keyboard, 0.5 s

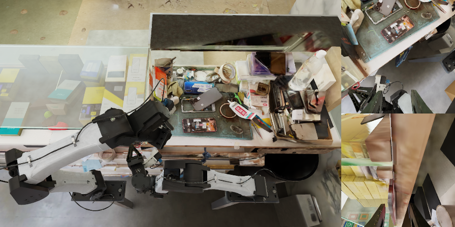R -166 892 300, -33 1 94, 1 100 0, 35. L -16 651 272, 43 85 31, 79 -19 -58, 40. Camera 887, 1 88 47, 100 -1 0

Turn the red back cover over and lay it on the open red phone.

R> s1
